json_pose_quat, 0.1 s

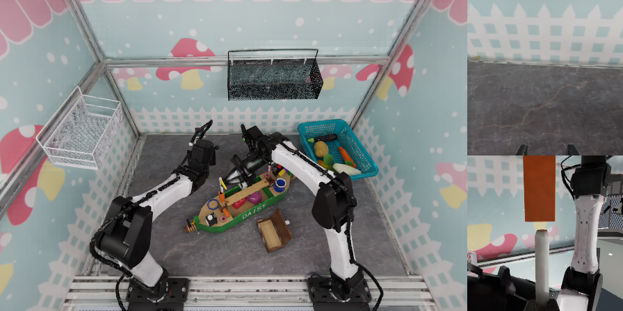R 276 82 253, -49 83 -27, -86 -50 0, 7. L 464 175 210, 90 10 -42, 9 -100 -4, 24. Camera -118 47 886, 63 0 -78, 0 -100 0
{"right": {"position": [0.276, 0.082, 0.253], "rotation": [0.299, -0.691, 0.399, 0.524], "gripper": 0.007}, "left": {"position": [0.464, 0.175, 0.210], "rotation": [0.041, -0.841, -0.027, -0.539], "gripper": 0.024}}

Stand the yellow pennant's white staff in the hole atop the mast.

{"right": {"position": [0.277, 0.082, 0.241], "rotation": [0.299, -0.692, 0.397, 0.524], "gripper": 0.000}}
